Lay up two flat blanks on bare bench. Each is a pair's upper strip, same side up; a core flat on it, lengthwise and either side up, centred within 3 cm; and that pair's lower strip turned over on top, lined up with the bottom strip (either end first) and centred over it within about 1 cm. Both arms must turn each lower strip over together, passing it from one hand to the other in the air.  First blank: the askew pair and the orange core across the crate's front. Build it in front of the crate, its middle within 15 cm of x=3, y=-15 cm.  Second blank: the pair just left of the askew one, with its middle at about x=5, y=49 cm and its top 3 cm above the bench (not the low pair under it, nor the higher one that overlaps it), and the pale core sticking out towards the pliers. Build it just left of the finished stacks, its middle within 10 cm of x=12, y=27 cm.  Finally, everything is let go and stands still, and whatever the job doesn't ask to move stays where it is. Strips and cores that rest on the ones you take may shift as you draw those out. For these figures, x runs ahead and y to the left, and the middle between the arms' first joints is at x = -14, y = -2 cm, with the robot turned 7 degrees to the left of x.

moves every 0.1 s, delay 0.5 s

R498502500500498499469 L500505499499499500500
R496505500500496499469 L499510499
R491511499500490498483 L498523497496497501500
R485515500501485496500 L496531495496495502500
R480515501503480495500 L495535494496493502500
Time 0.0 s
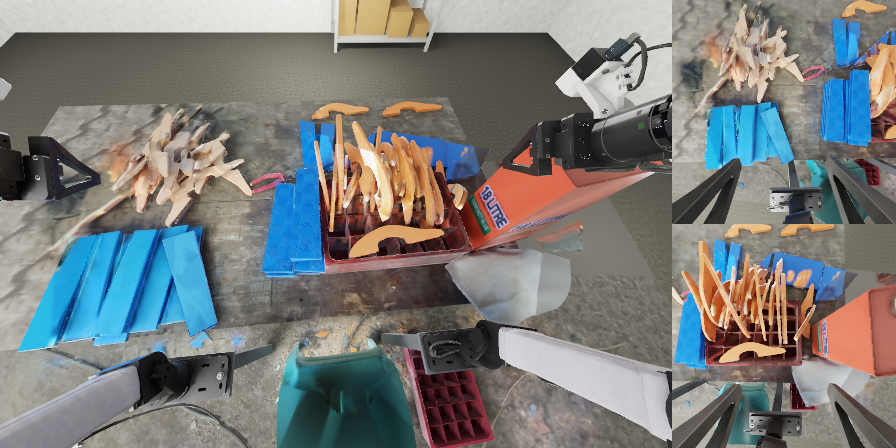C565 R582565308493589545599502511092 L406564292496588548600500510092

R477512501506477495500 L495534495498492503500
R481506502507480496500 L496525498500493503500
R481506502507479496500 L496526499500492504500
R479508503507478497500 L495529499499492504500
R480507502506480497500 L495527499499493503500
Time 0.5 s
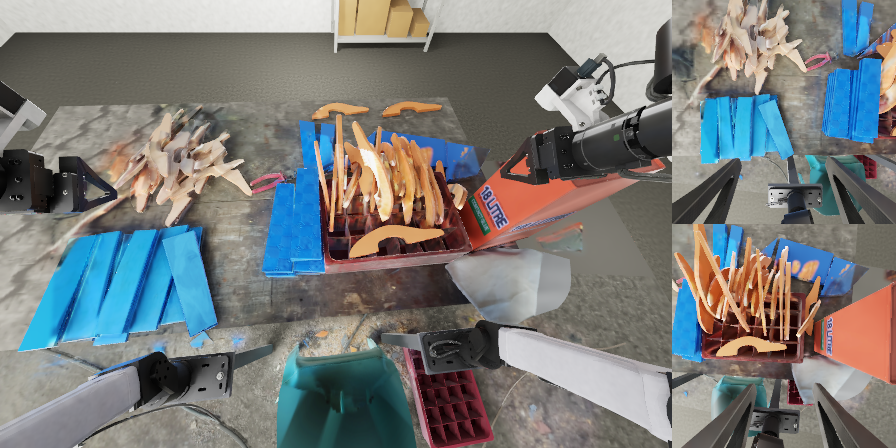C565 R580572307491591540598501519061 L406574290496592540599499512092

R478508502506479498500 L494529499498492503500
R477508503507478498500 L494530499499492504500
R479508501506480498500 L495528499499493504500
R478508501506479498500 L495531498498493503500
R477508502507478498500 L494531499498492504500
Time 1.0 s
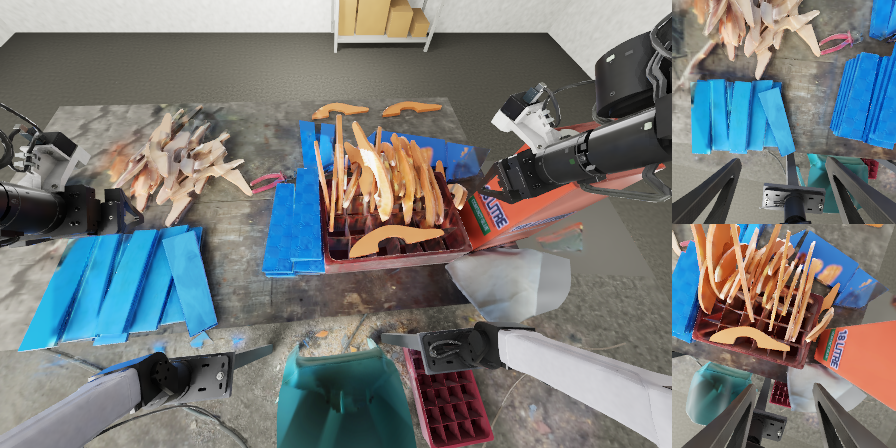C565 R573579306488592537591496542061 L405590287492595531598502520092

R479507501506480498500 L495530499498493503500
R478508501506479498500 L495534499496492503500
R478509502506478498500 L494537499496492503500
R479509501505480499500 L495534499496493503500
R478511501504480499500 L495536497495493503500
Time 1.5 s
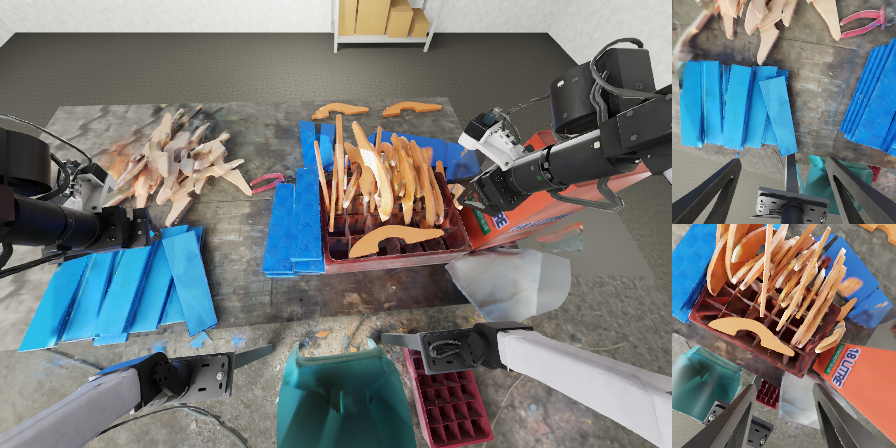C565 R567586306484593533578492562061 L403604284488596524596506527092

R477512502504479499500 L495537499496492503500
R478513502503480499500 L495534498496493503500
R478515502502479499500 L495537496495493503500
R477518502502478498500 L494537497495492504500
R478517501502480498500 L495535497495493504500
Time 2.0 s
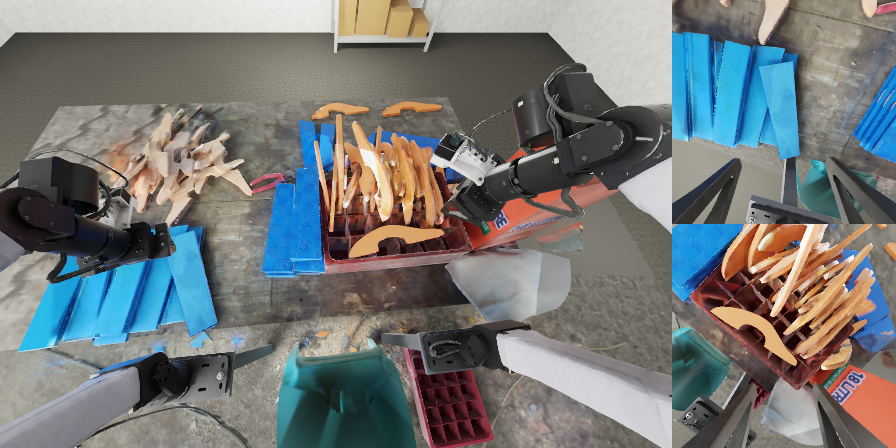C565 R561592305481593530561487578061 L402618282485598515593509534092

R476519500501478498500 L496535496495493503500
R474521501501476497500 L495535497496493504500
R472525501501473497500 L496530496496494503500
R472528500501472496500 L496524496496495503500
R475528501502471496500 L497512498499496503500
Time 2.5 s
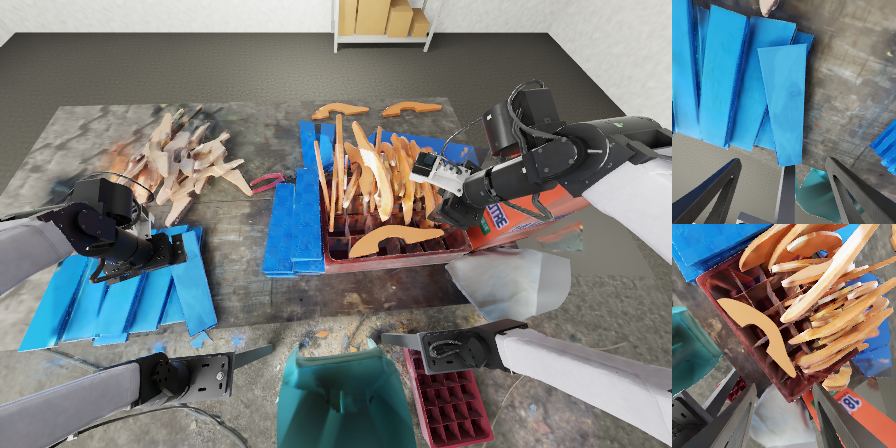C565 R555598305478594527543484589061 L401632280483598507591513540092

R477528502502471496500 L498506498499498503500
R480528503502473497500 L499503496498498502500
R483526503501475497500 L500503494497499502500
R486522502501478498500 L500503493497499502500
R489514501501484499500 L500502494497499502500
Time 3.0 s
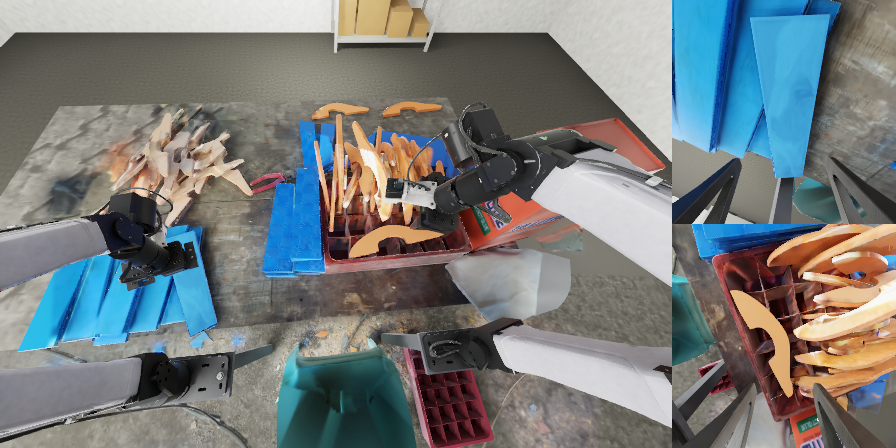C565 R546608304477595519512483598061 L400645279482598499587517546092

R490511499501487500500 L500502494
R491511498500488500500 L500502494
R491513497499489499500 L500501495
R492514497498489499500 L500501497
R492513496498490499500
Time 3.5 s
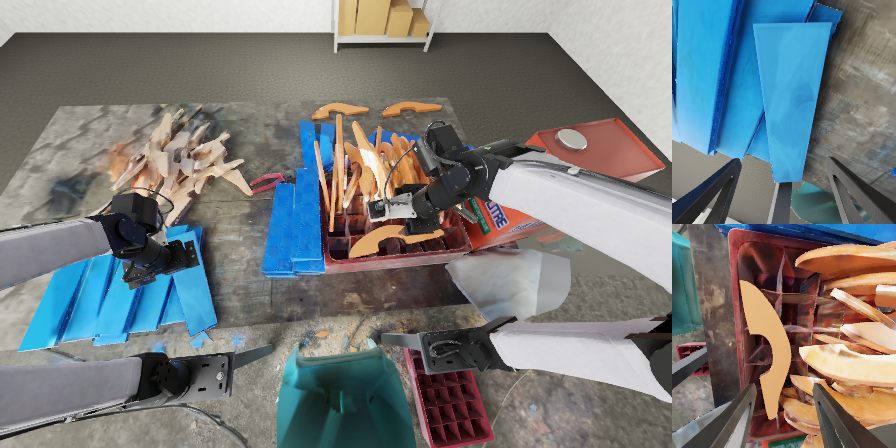C565 R541618306478597513483483597061 L399646280480598500586518547092

R493512496498490499500
R493512496499491499500
R494509496499493500500
R495507496498495500500
R497505496498496500500
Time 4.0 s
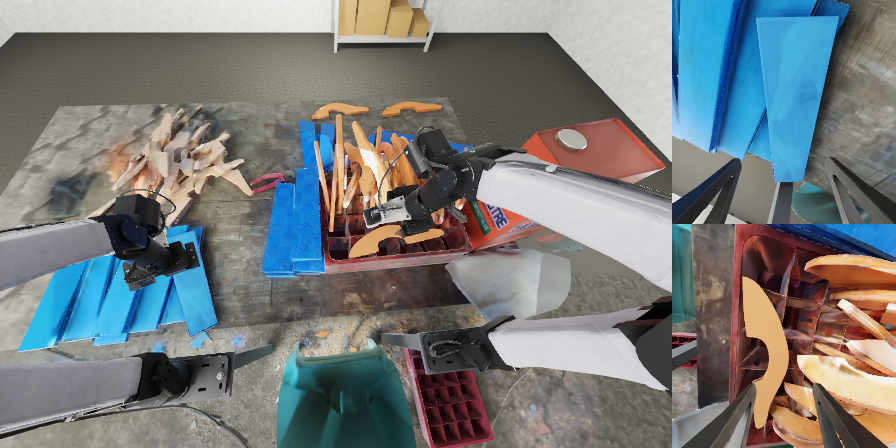C565 R539621307478597512472482594061 L399646279479598499586519548092

R497505495498497500500
R497503495498497500500
R497503495498497500500
R497503495498498500500
R498503496
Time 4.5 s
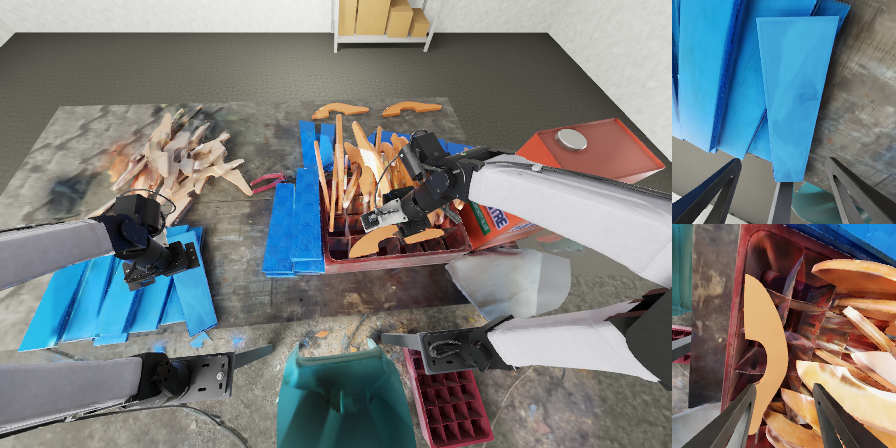C565 R537624307479597511465482592061 L399646279479598498586520548092

R499502497
R500501497
R500501497
R500500498
hold
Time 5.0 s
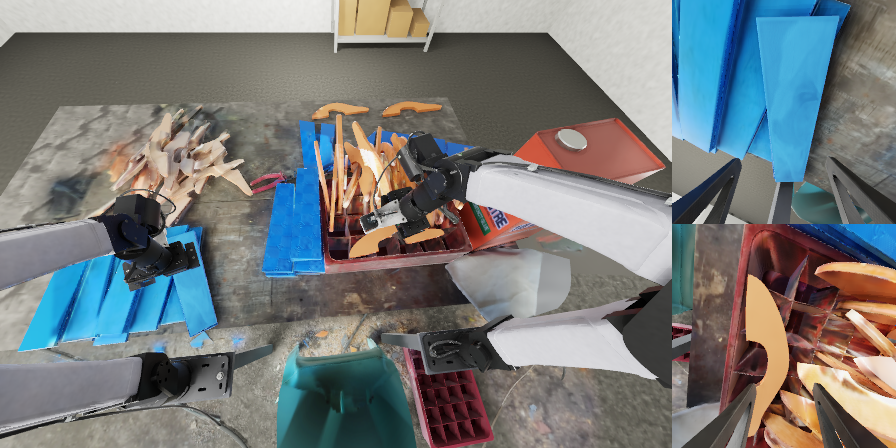C565 R537624306479597510463482591061 L399646279479598498586520548092

hold
hold
R500508499498500499500 L501508500
R501515498495500498500 L501516500500501499500
R501524499494500498500 L501525501
R500525500494500498500 L500526505
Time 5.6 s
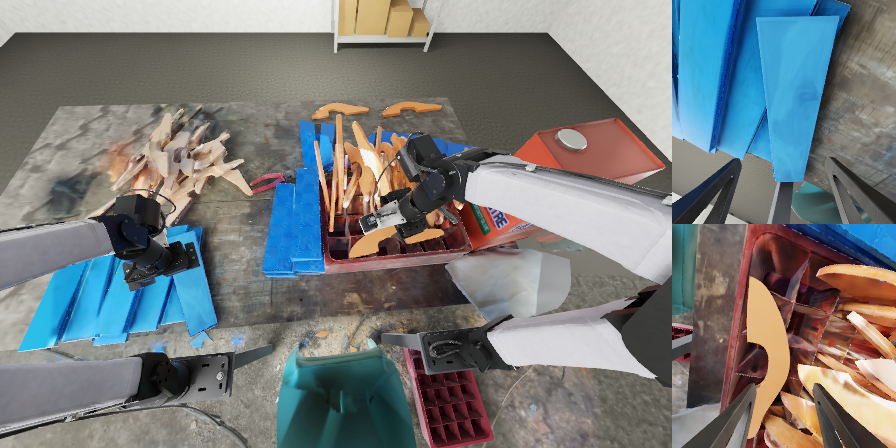C565 R537625306478597509462483591061 L399646279479598498586520548092

R500520502496500498500 L499520510505501500500
R499516504 L498516514506500500500
R499513505499500499500 L498513515507500500500
R499511505 L498513513506500500500
R499511505 L499511510505500500500
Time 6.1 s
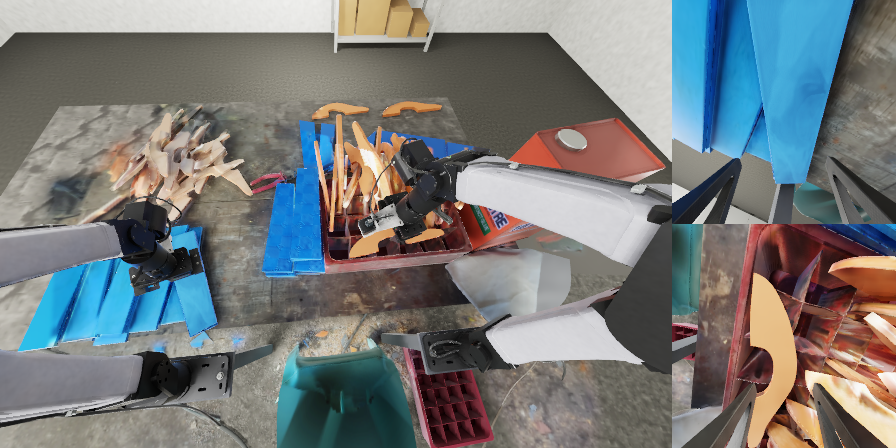C565 R537630305481598503462490592061 L400652276480598494586521547092

R499508506500500500500 L499509510505500500500
R499508505 L499508510505500500500
R499508505 L499508510504501500500
R499506506 L499507509504501500500
R499505506 L499506509504500500500
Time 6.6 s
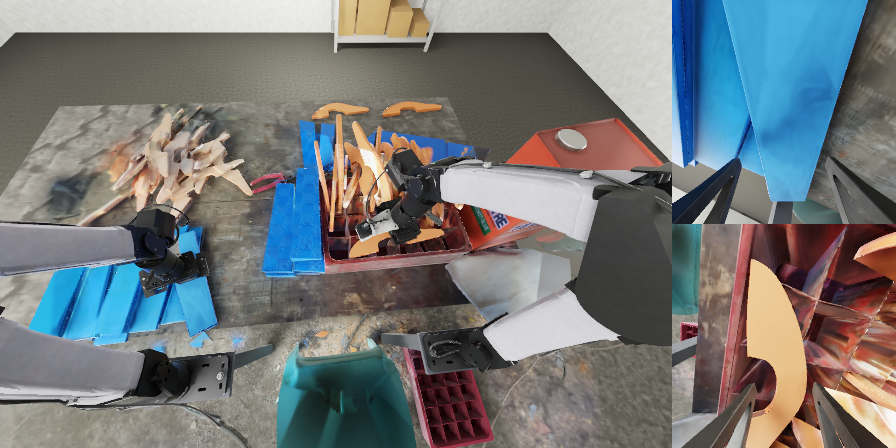C565 R537636304483599498462495592061 L400659276480598495586521547092

R499503505 L499503508504500500500
R500502504 L500502508503500500500
R500501504 L500501507503500500500
R500501503 L500500507
R500501503 L500500507
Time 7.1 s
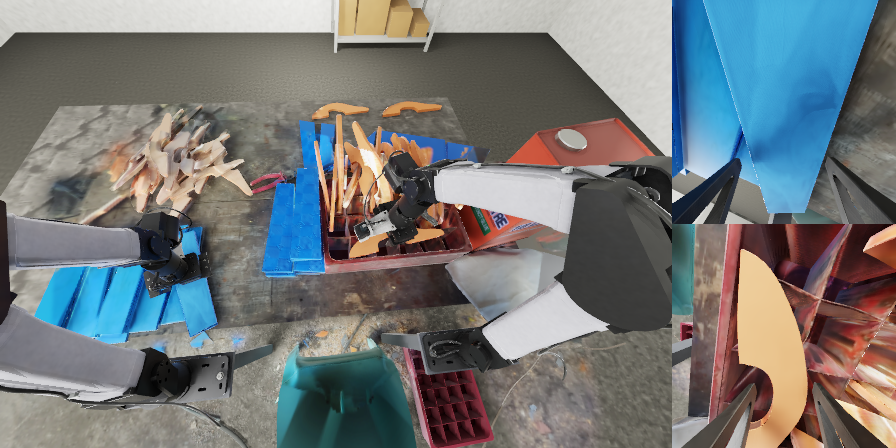C565 R537640305483599497461496592061 L400662276479598495586520547092

R500500503 L500500507
R500500502 L500500506
L500500505
L500500503
hold
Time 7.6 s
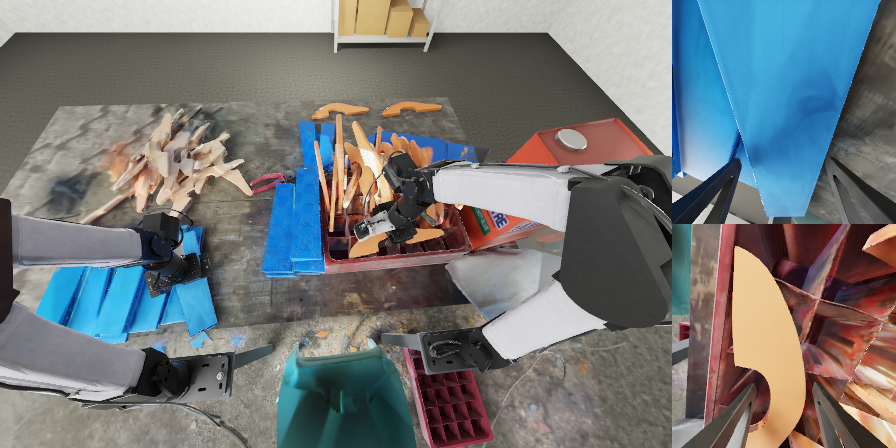C565 R536640306483599497461496592061 L400663277479598496586520547092

hold
hold
hold
R500499501500500500460 L501500501500500499463
R500499501500500500460 L501500501500500499463
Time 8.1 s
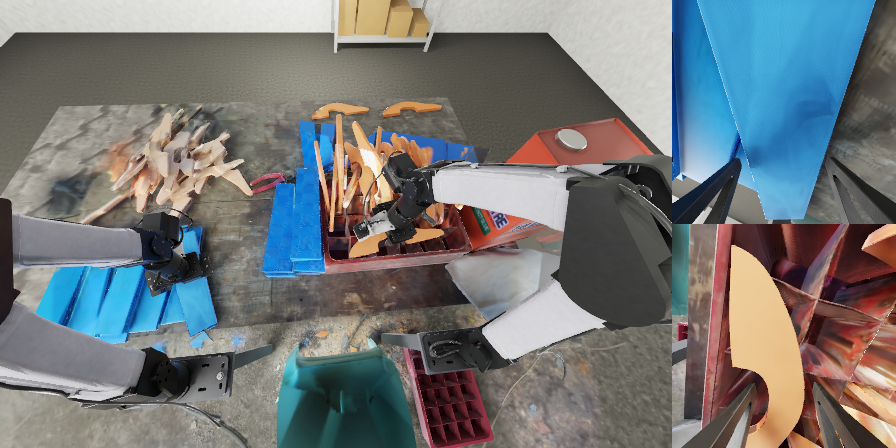C565 R536641306483599498461495592061 L400663278479598498586520547092

R500499501500500500476 L500500501500500499481
R500499500500500500483 L499499501500500500482
R500499500500500500483 L499499502500500500482
R500499500500500500483 L499499502
L499499502
L499499502
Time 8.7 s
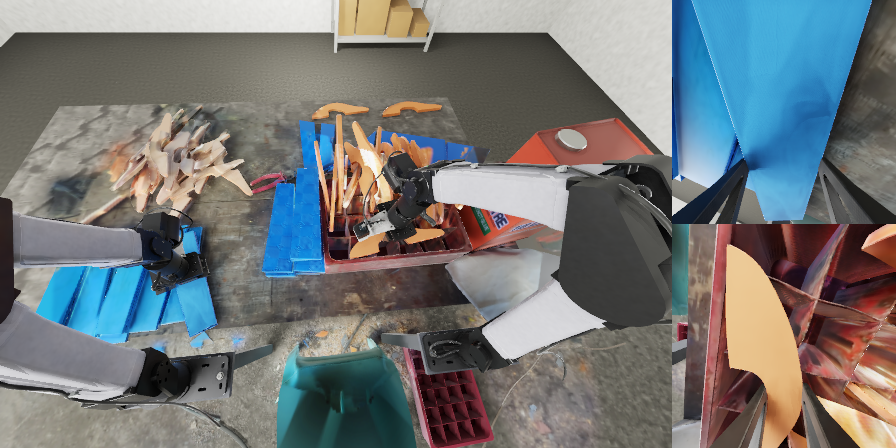C565 R536641306483599498461495592036 L400663278479598498586519547075

L499499502
L499499502
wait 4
R500497500 L501494500
R500494500 L501488500
R501487499 L506474500500503500490
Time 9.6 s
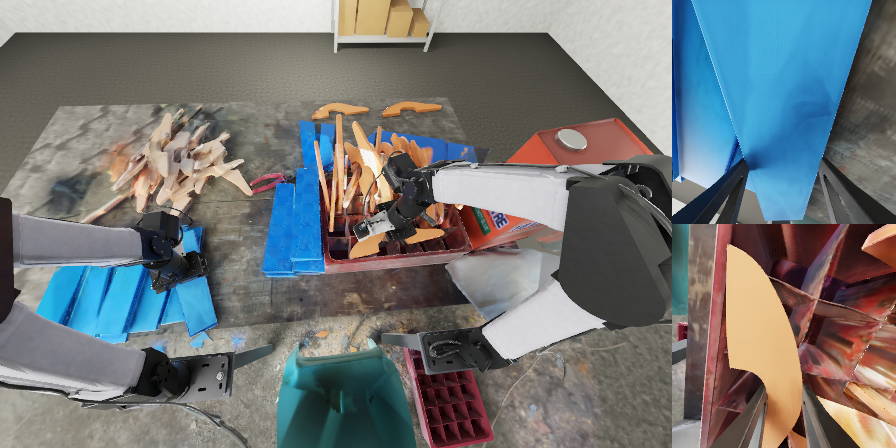C565 R536641306483599498461495592036 L400663279479598498586519547075

R503480498 L511461499500505500490
R503481498 L511465499500505500490
R508478497501503500490 L517466498498509499490
R513475497502504501490 L522468493495512498490
R515474497502505501490 L524467492494513498490
R520476495502507501490 L526464495495515498490
R523481492501508501490 L528464494495517498490
R524485490500507500490 L527467492494517499490
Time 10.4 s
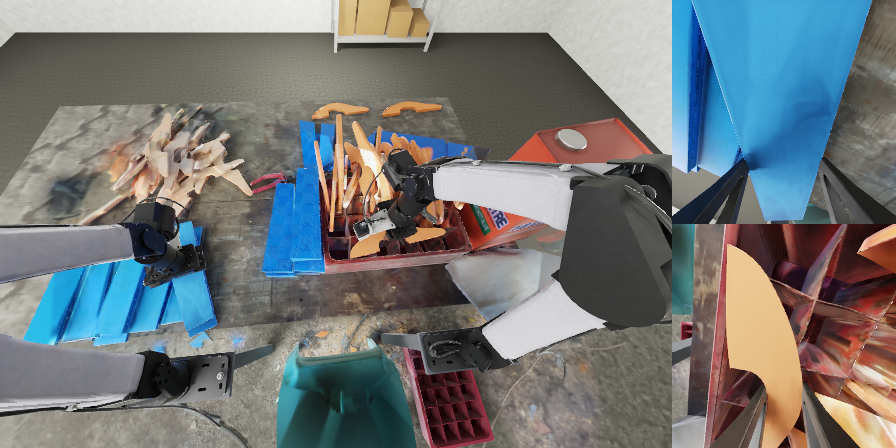C565 R536639306483599497461497592036 L401655281478598502587518545075

R524488487499507500490 L529467491494518499490
R523489486499507500490 L530466491494519499490
R520490487499506500490 L527469491495518499490
R517491488499505500490 L531472488495519498490
R513493489500504500490 L534475486495519498490
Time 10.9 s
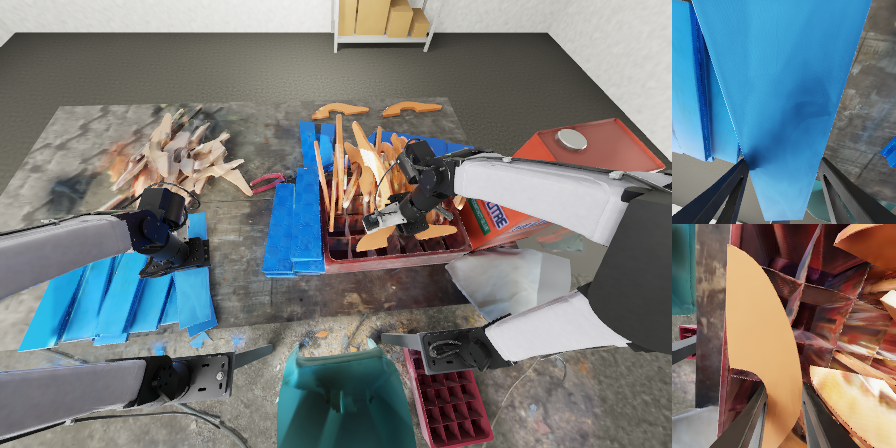C565 R542632307482598501467493594036 L411643283480598504594518528075

R510495489 L532479485495518499490
R508496489 L534482485496518499490
R506496491 L536485484496518499490
R505497491 L535486484497517498490
R504497491 L537486485497517498490
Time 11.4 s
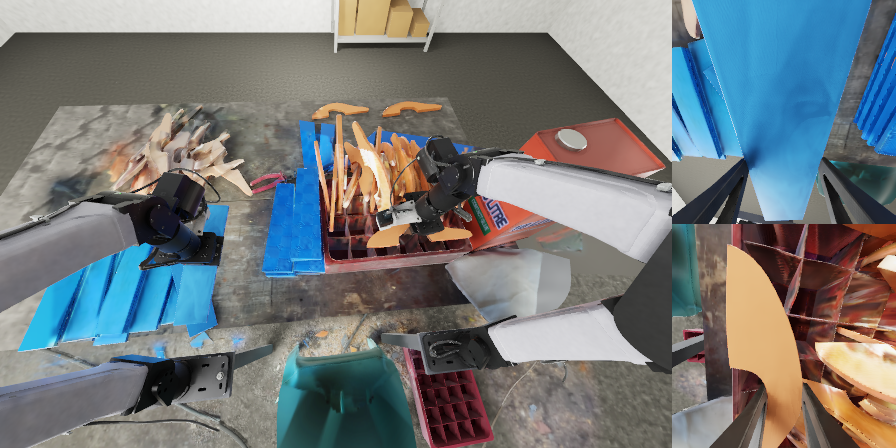C565 R548629306482598503475492596036 L424633284482598505598517504075

R504496492 L537487485497517498490
R504496494 L536488486497516499490
R502498496 L536490485496516499490
R501501497 L536492483495517500490
R500501498 L533493483495516500490
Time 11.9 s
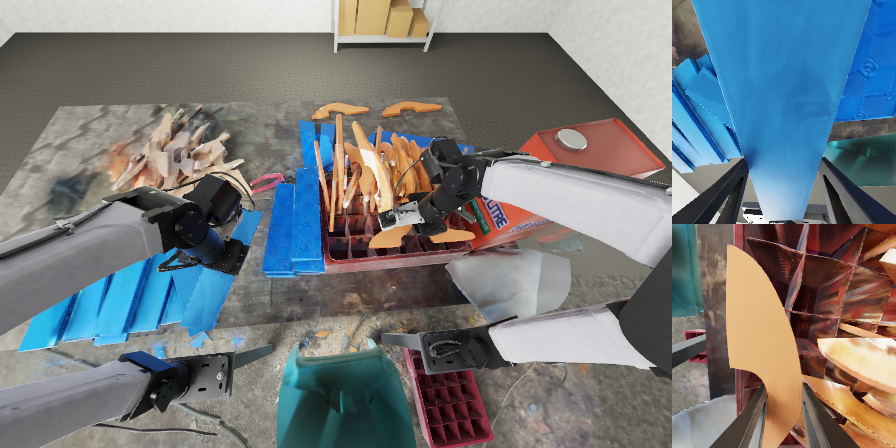C565 R550628305482598503476492597036 L439629281485599505596516479075

L534494483495516500490
L535494484495517500490
L533495485495517501490
L534497484495518501490
L535499484495519501490
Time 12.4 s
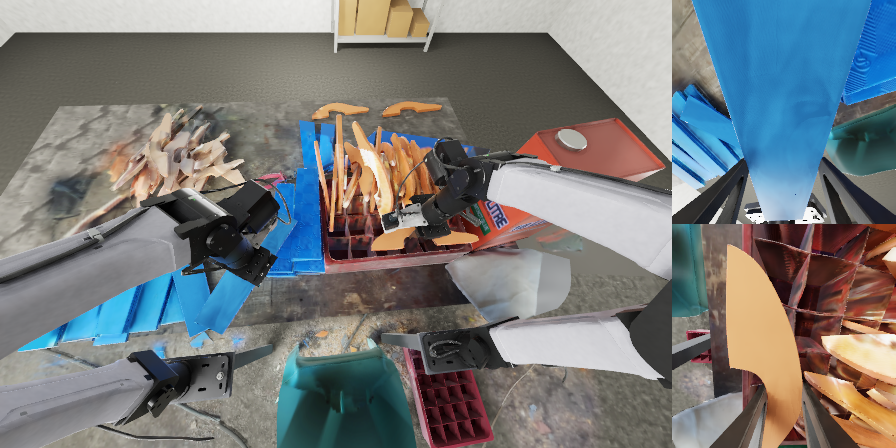C565 R551627303482598503477492597036 L456625278490599508589513456075

L532501484495518501490
L533504485495518500490
L533507485495519500490
L532508486496518500490
L536509486496519500490
